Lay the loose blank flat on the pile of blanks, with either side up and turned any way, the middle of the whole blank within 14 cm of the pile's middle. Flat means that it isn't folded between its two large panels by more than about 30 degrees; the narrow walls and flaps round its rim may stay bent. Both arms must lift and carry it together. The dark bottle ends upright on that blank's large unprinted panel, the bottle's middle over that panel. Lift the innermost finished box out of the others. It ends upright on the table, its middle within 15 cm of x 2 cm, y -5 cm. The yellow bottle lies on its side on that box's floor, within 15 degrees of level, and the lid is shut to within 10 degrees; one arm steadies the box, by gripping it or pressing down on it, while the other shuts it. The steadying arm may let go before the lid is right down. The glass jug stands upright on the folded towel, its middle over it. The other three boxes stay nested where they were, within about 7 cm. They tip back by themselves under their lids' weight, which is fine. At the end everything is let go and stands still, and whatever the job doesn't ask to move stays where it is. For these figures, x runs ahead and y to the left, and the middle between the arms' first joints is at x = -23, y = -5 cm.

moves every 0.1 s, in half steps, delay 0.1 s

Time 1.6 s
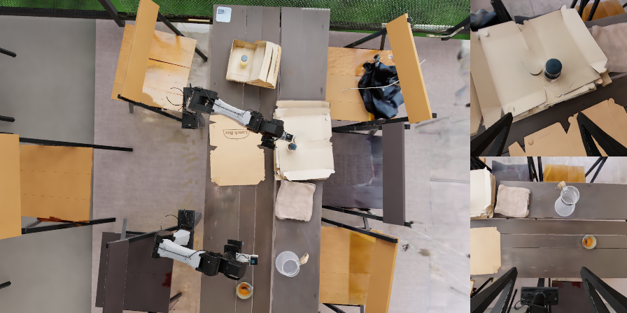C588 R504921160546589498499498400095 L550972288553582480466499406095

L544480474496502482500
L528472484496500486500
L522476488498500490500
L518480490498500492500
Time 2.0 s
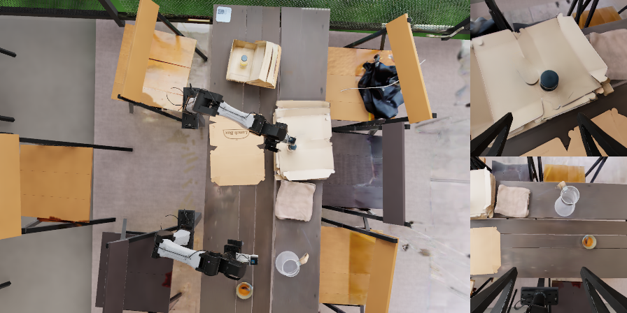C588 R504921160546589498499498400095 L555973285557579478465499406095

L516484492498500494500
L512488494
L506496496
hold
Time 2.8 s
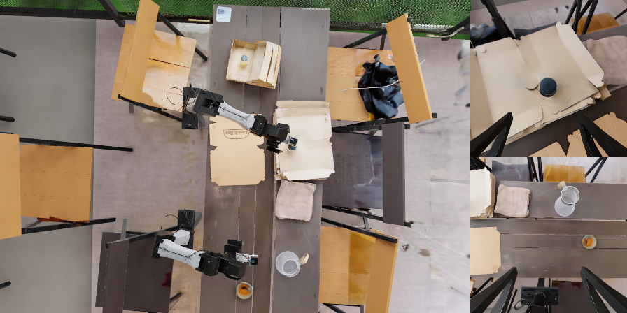C588 R504921160546589498499498400095 L557971283559577477465499407095

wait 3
L514520494500500500482
L532542486500500500482
L546560478500500500490
L552568476
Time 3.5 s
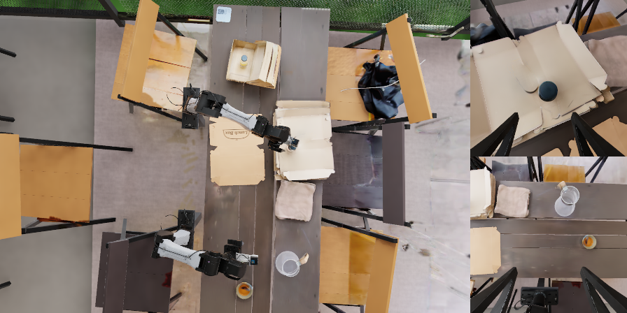C588 R504921160546589498499498400095 L560975282559578477465499406078

L538540480
L536526480498502494500
L536518480498502492500
L534518482498502494500
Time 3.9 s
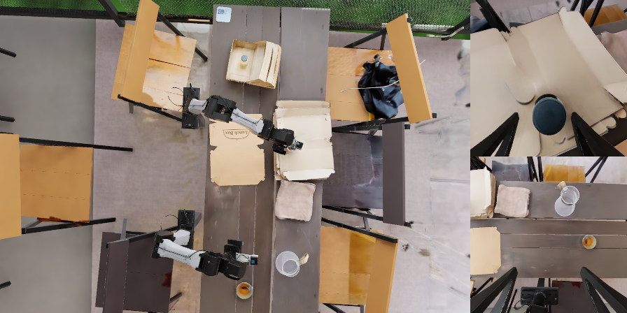C588 R504921160546589498499498400095 L566984280558579478465499406078

L524524484
L510514490
L506504492
L502498494500502498460
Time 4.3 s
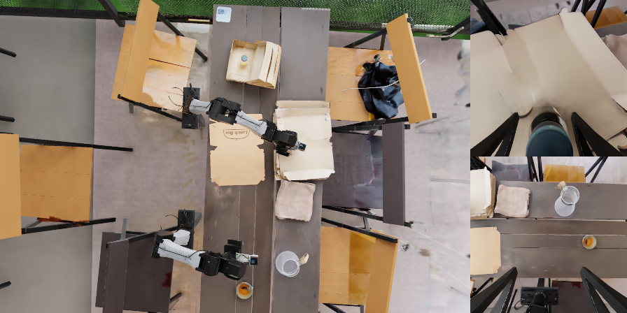C588 R504921160546589498499498400095 L569987278558578477465499407078

L502498494500502498460
L500498494500502498470
L500500496500502498488
L500498496500502498489
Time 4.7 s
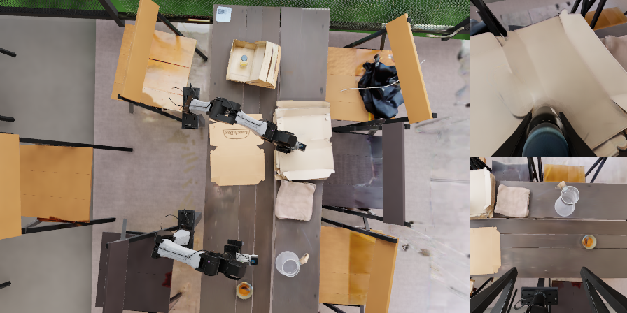C588 R504921160546589498499498400095 L570987278559578477464499407040

L500498496500500498489
hold
hold
L500484502
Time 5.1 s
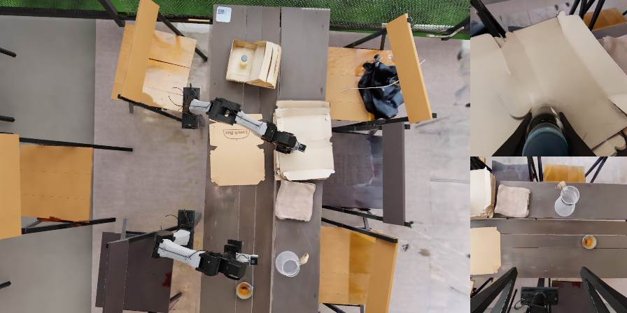C588 R504921160546589498499498400095 L570987277559577477464499407040

L500468504
L498442504
L498414502
L500418502
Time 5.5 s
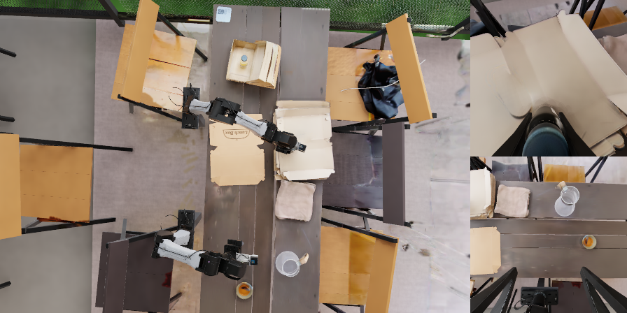C588 R504921160546589498499498400095 L570986277558578477464499407040

L498428504
L494448504
L494462504
L496462504
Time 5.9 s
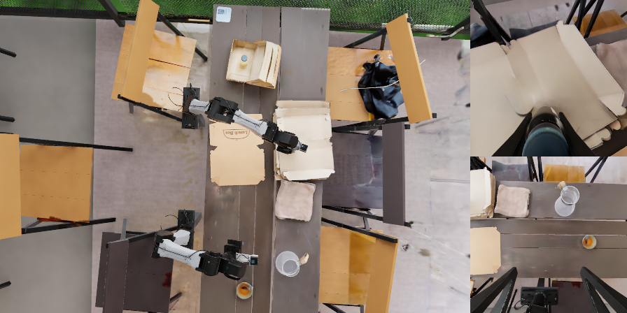C588 R504921160546589498499498400095 L570981277558578477464500407040

L498460504
L500462502
L504466500
L504480500
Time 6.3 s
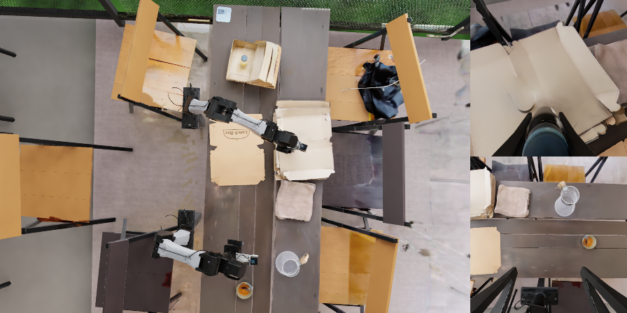C588 R504921160546589498499498400095 L569977278558578477464500407040

hold
L498508502
L498510502
L498508502
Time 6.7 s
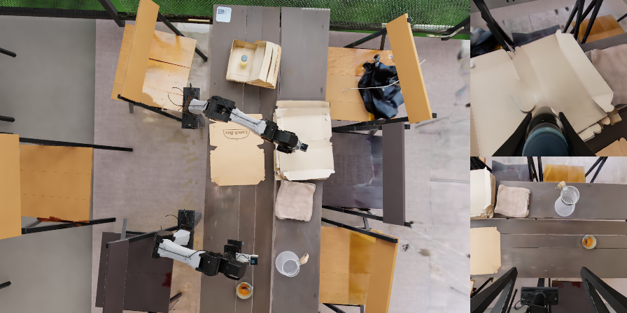C588 R504921160546589498499498400095 L570975277560577477464500407040

L498508502
L498508502
L498508500
L498508500
L498508502
L498508502
L498508502
L498508500
L500506500
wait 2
L512486520500496500490
L524470542500492500490
L540456580500484500490
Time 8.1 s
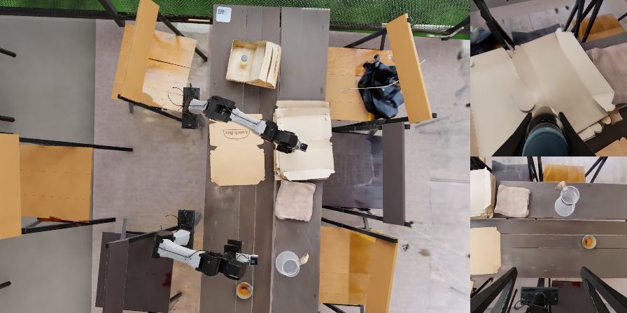C588 R504921160546589498499498400095 L570975278559578478465500406040

L556442616500474500490
L560460644500470500490
L552486652500470502490
L542516652500470506490
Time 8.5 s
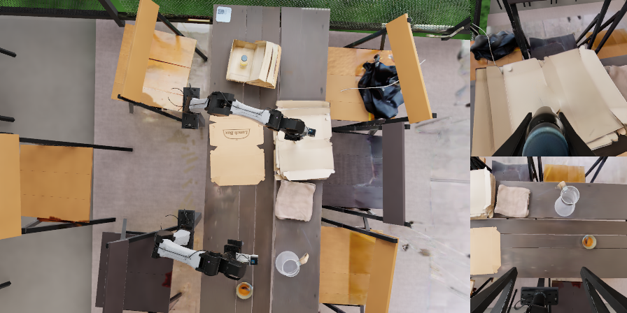C588 R504921160546589498499498400095 L579966296565575485478500402040

L538530650500470508490
L536532650500472508490
L532526650500472506490
L526522652500472504490
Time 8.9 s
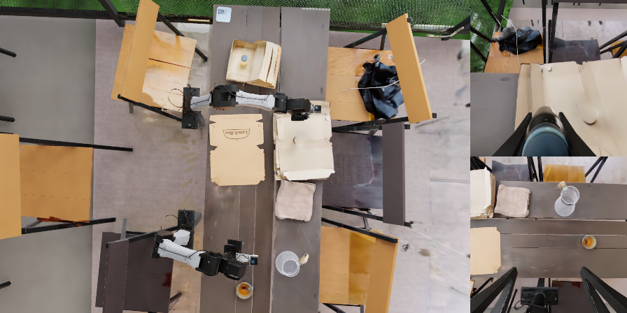C588 R504921160546589498499498400095 L585969322565576497496500400040

L518522654500472504490
L512530652500472504490
L510538654500472504490
L502556646498474504490
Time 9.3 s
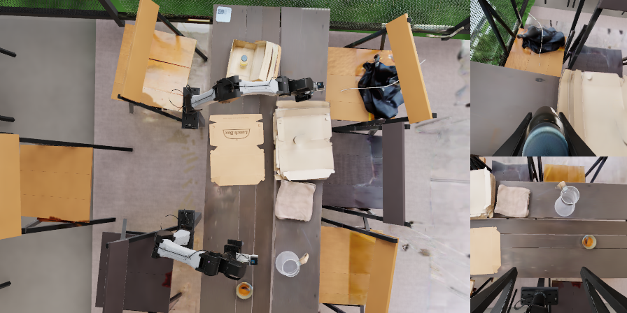C588 R504921160546589498499498400095 L588972348564576509514500401040

L498570640498476502490
L498574610500480502490
L502572582500486500490
L508572542500494498490
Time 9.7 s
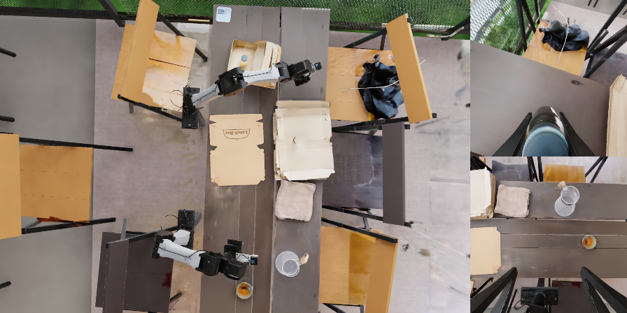C588 R504921160546589498499498400095 L586981370560578518528500404040

L508574520
L508558504
L506542500
L506522502
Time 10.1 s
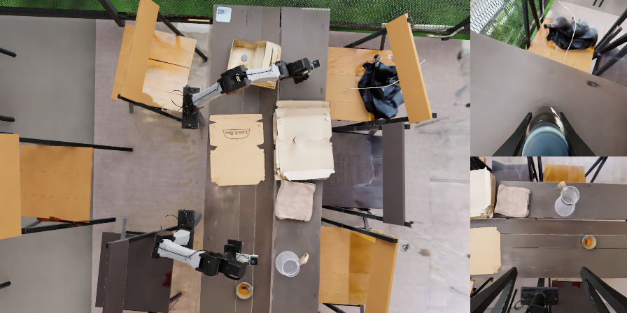C588 R504921160546589498499498400095 L586990373560577519530500405040

L506514500
L502518500
L500520500
L500520500
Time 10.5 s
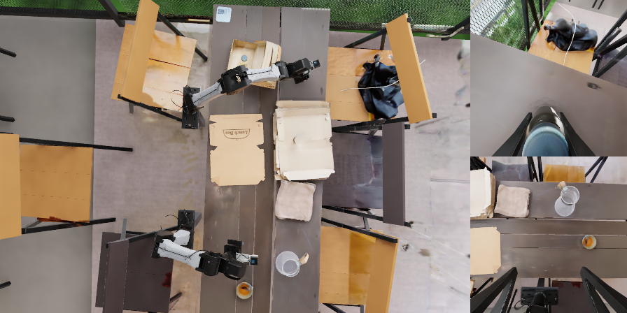C588 R504921160546589498499498400095 L587989374562576519530500405040

L498518500
L498510500
hold
hold
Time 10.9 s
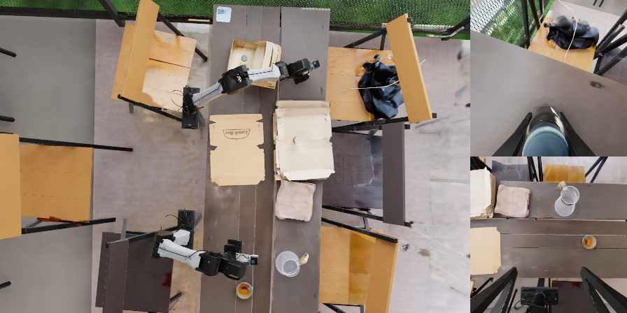C588 R504921160546589498499498400095 L587992374561577519530500405040

hold
R488514524494492494466 L500500500500500500540
R476526546490484486466 L500500500500500500540
R458544582482474476482 L486474494500500500527
R450542598476470462500 L470448490
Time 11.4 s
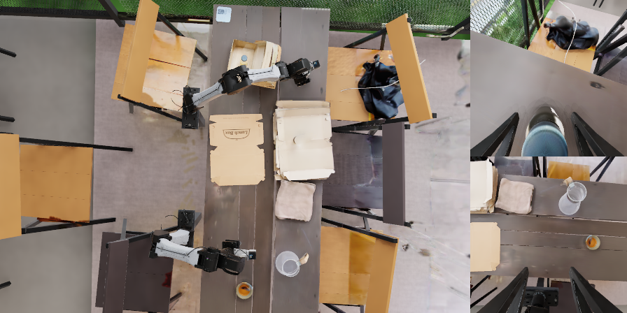C588 R500928167548588500509495400061 L587992374561577519530500405079

R452546606474468454500 L442418464500504504460
R460546604474470450500 L424378442502510506460
R468546600474476448500 L422386400504520510460
R472544598476482446500 L424422366504530518460
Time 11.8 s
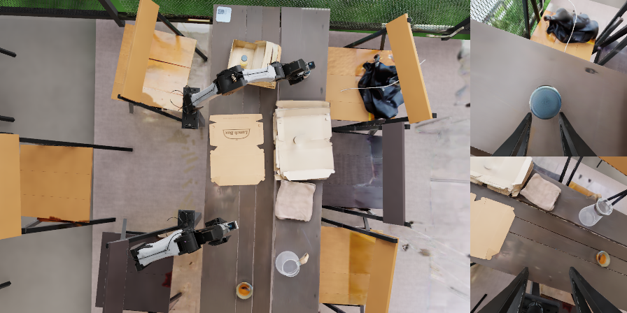C588 R486940190563577508539477411061 L577981369558579518528500404032

R472542594478488446500 L418478336504538530469
R474536592484492442500 L408516332504540540493
R472534596486492440500 L400522344504538542500
R470538602488488442500 L400508352506536538500
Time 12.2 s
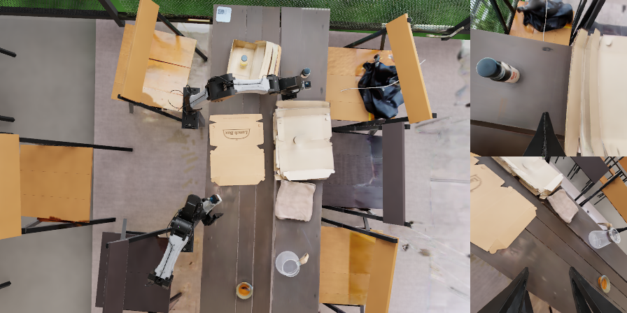C588 R477952210575565513553454428061 L567982341548587505506503400000

R466536610490484442500 L402494356508536534500
R464534616496478444500 L402490356508536534500
R458534624496472446500 L400494356508536534500
R454532628498468448500 L398498360508534536500
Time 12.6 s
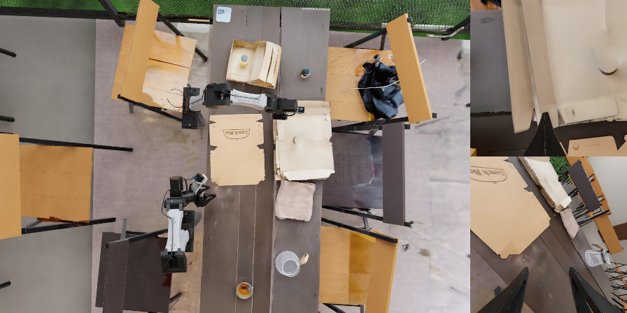C588 R469963227584552517552434445061 L557983319537593498487503401000

R448532634494464448500 L398496364510534536500
R444536638490462448500 L402492364510532536500
R442536640488460450500 L410502370508530534500
R440534642488460450500 L408522378510528538500
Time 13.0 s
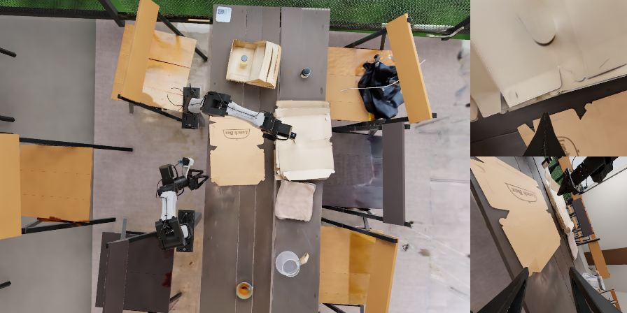C588 R459975247587536533547419465061 L544982293522597494465502406000

R436530644488458452500 L424558426510516532500
R432528646488458452500 L446578468508506524500
R428524650488458452500 L464558500506500516500
R424520658490456454500 L478534512504496510500
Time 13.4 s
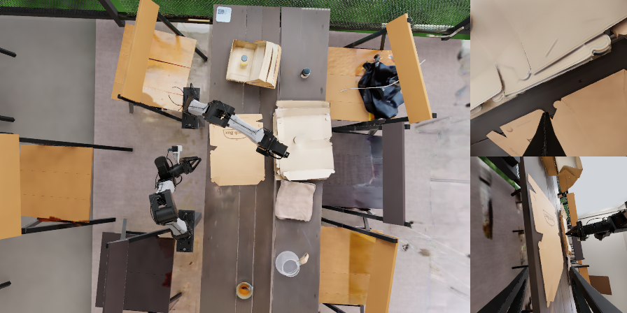C588 R450988267583524549534406489061 L536990279510599495453500412000

R432508640494460462500 L486510508502496506500
R440498614494464470500 L488502508502496504500
R462482568500478480500 L484502510504496506500
R476480538502486488500 L482504510504496506500
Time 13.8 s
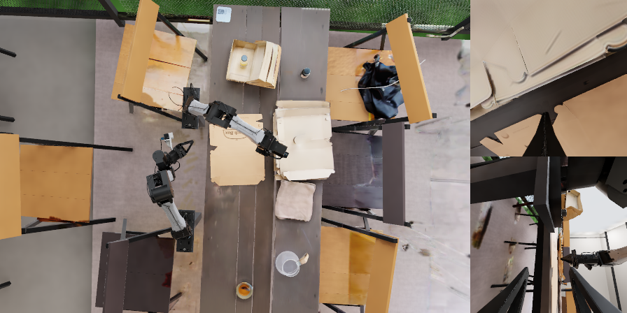C588 R440994288575514565516401502061 L535993279509599495454500411000

R486488514502492494500 L484502510504498506500
R492496506 L488500508504498506500
R492500504 L492498506
R494500502 L496496504
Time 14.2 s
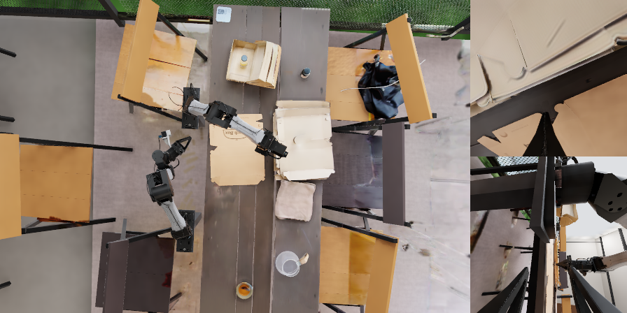C588 R439993290574512567513401503061 L534993280507600496455500411000

R494502502 L500496502
R496502500 L504496500
L506496500
L506496498
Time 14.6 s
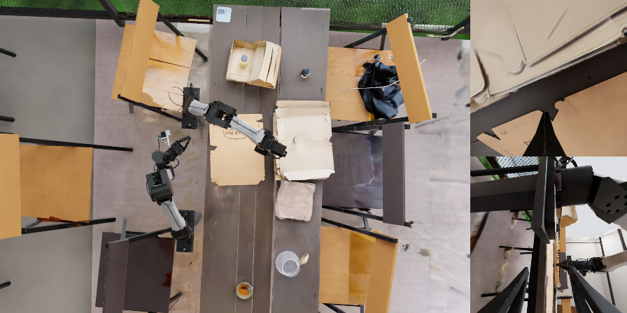C588 R439993290573511567513401502061 L533993280506600497455500411000

L506496498
L506496498
L504498498
hold
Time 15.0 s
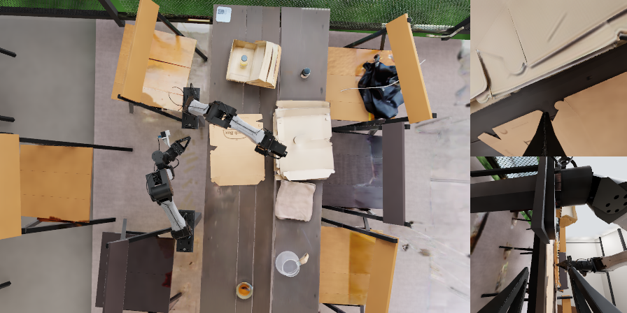C588 R439993290573511567513401502061 L533993280506600496455500411000

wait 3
L498518500
L498536500
L496552500
L490568500
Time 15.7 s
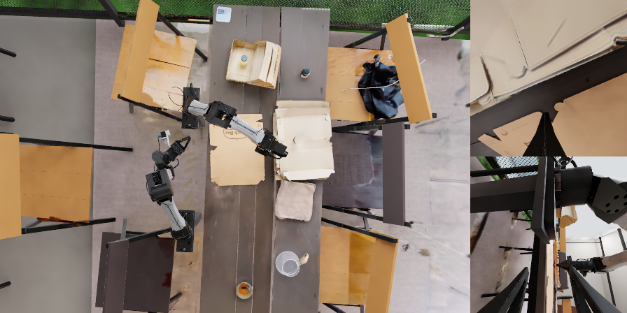C588 R439993290573511567513401502061 L534994279507600496455500411000

L490554502
L494534500
L468526504
L444526508
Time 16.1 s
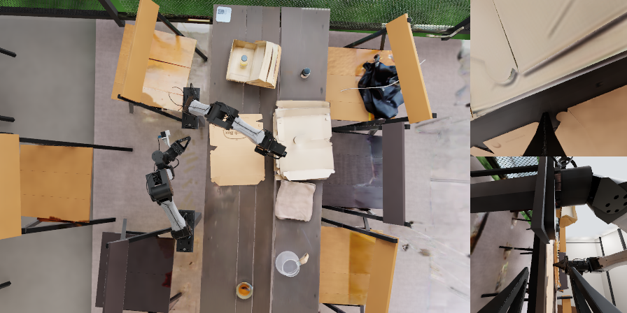C588 R439993290573511567513401502061 L533998280507600496455500411000

L420526512
L400526518504502508500
L388528518506502512500
L500500500500500500500
